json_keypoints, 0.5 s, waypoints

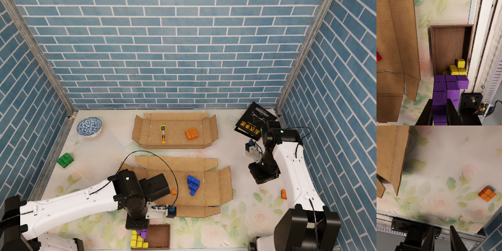R 230 -326 168, -2 0 -100, 34 -94 -1, 19. L 109 84 131, -1 1 -100, -100 -1 1, 17. Camera -119 -62 895, 64 -1 -77, -1 -100 0
{"right": {"points": [231.7, -326.1, 288.1, 222.9, -307.5, 168.3, 236.2, -344.1, 167.9]}, "left": {"points": [109.9, 83.0, 250.6, 90.0, 83.7, 130.8, 127.3, 84.2, 130.4]}}

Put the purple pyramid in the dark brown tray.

{"right": {"points": [231.9, -326.4, 288.7, 223.0, -307.5, 168.8, 236.6, -344.8, 168.5]}, "left": {"points": [116.2, 77.7, 232.0, 101.1, 78.5, 111.9, 133.0, 79.1, 112.1]}}
